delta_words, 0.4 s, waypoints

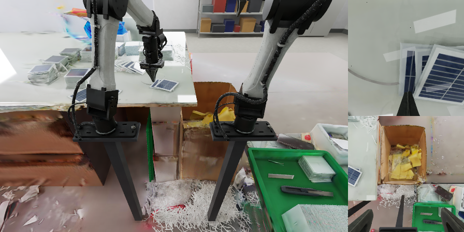R 273 101 686, 0 88 47, 100 -1 2, 92. L -101 393 749, 0 100 -3, 97 -1 -24, 0. Camera 1205, 0 64 77, 100 0 0

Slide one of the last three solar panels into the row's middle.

R right 0 tipaway 0 open 1 L right 1 down 14 away 4 ccw 1 tipright 1
